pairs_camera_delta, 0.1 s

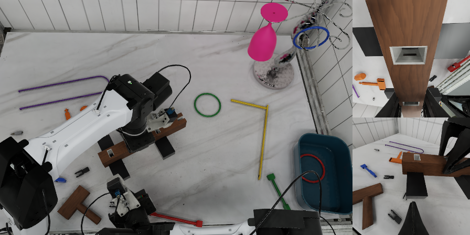R -136 183 730, -40 -54 74, 88 -44 16, 0. L -111 68 763, -10 46 88, 50 79 -36, 32. Camera 849, 6 -42 -90

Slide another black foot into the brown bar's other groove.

R: position x=+6 y=-2 z=-3 rotation rx=+0.7 ry=+0.3 rz=+0.9 | L: position x=-1 y=-5 z=+2 rotation rx=+1.2 ry=-0.5 rz=+0.8 grip=-12
